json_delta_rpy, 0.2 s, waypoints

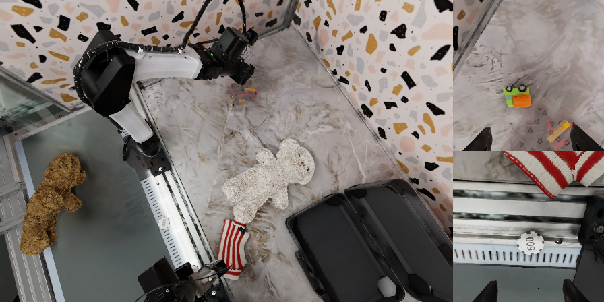R -30 -135 85, 0 1 -100, 5 -100 -1, 57. L 423 395 103, 65 22 -72, 35 -94 2, 67. Camera 155 0 750, 11 22 -97, 89 -45 0

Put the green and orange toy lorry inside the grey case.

{"right": {"grip": 0.62}, "left": {"position": {"x": -0.5, "y": 11.0, "z": -13.8}, "rotation": {"roll": 0.6, "pitch": 1.5, "yaw": 0.6}}}
